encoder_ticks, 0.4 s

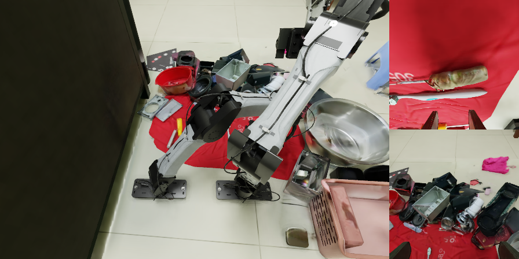R joints -40 69 105 -71 -35 -22, 262 -253 434, 88 0 -48, 0 -100 -1, 92. L joints -68 128 107 -84 -11 29, 171 -174 65, 8 32 -94, -99 14 -4, 33. Camera -251 0 730, 59 4 -81, 3 -100 -2
1589,2836,3238,1238,1655,1799,92,1277,3504,3265,1087,1918,2373,33

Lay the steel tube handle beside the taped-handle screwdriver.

1589,2836,3238,1238,1655,1799,92,1342,3328,3061,1175,1929,2217,33
